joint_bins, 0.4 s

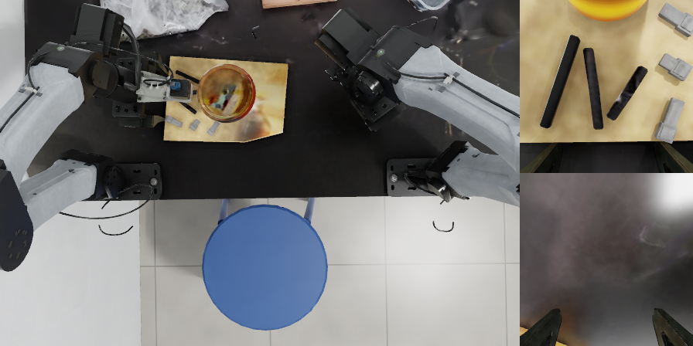R joints 45 81 46 -56 0 100, 147 -159 42, -1 0 -100, -81 -58 1, 84. L joints -14 73 31 -44 22 81, 159 206 16, -4 -38 -92, -100 10 0, 83. Camera 6 -18 874, 1 5 -100, -2 -100 -5

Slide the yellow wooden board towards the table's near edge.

128 139 130 136 128 128 229 112 130 126 141 128 110 229
